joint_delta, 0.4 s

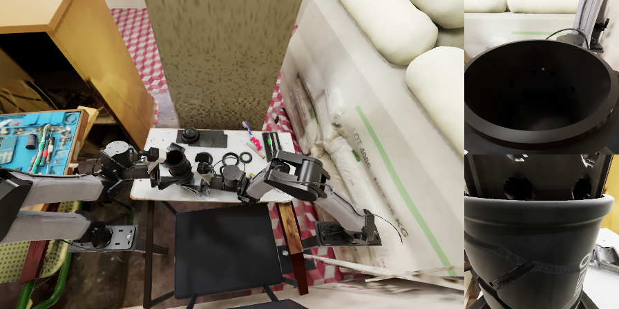R joints 67 144 69 73 -13 -1, 200 148 45, 19 98 -5, 98 -19 0, 64. L joints -27 79 14 44 51 16, 202 163 118, 15 -96 -24, -99 -16 2, 72. Camera -88 -1 727, 49 -2 -87, -2 -100 2

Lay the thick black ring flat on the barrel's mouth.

R500500500496500500527 L500498499494501500519
